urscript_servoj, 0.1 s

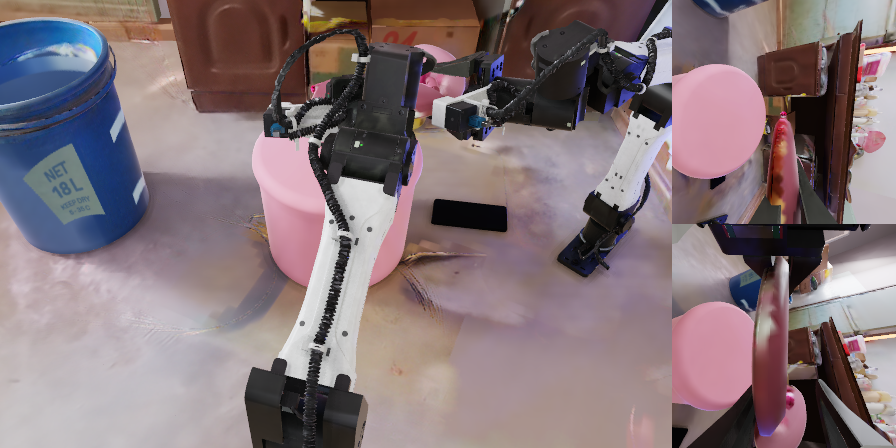R joints 79 91 104 -31 60 -59, 218 -32 443, 94 31 -16, 23 -20 95, 58. L joints -60 88 109 -43 -31 -96, 286 82 446, 85 -42 -31, 24 -23 94, 10. Camera -153 517 865, 49 -48 -73, -70 -71 0
servoj([1.3835, 1.5915, 1.8166, -0.5497, 1.0425, -1.0230]) # right
rq_move(99) # right
servoj([-1.0441, 1.5301, 1.9011, -0.7466, -0.5497, -1.6737]) # left
rq_move(229) # left

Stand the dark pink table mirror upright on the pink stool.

servoj([1.3758, 1.6203, 1.8175, -0.5227, 1.0189, -1.0370]) # right
rq_move(255) # left
